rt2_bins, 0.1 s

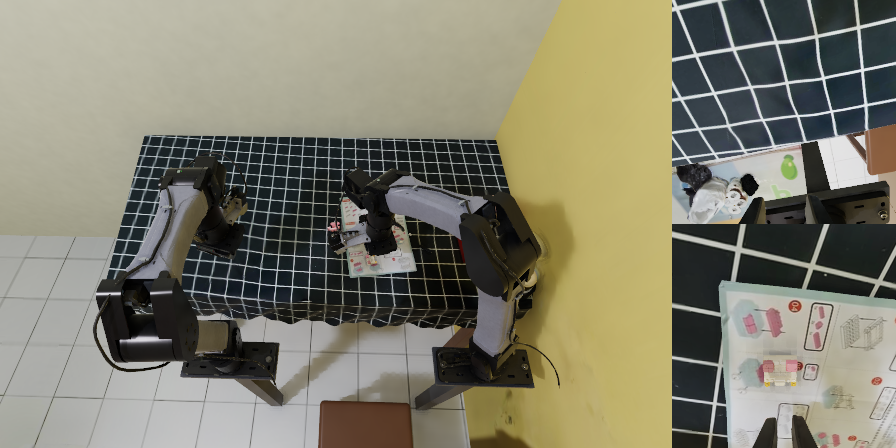R 261 -45 57, 0 0 -100, 97 25 0, 10. L 201 293 137, -1 0 -100, -25 -97 0, 25. Camera -174 30 879, 52 2 -85, 3 -100 -1

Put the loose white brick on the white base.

0 128 127 130 128 128 128 212 128 128 128 128 128 128 182
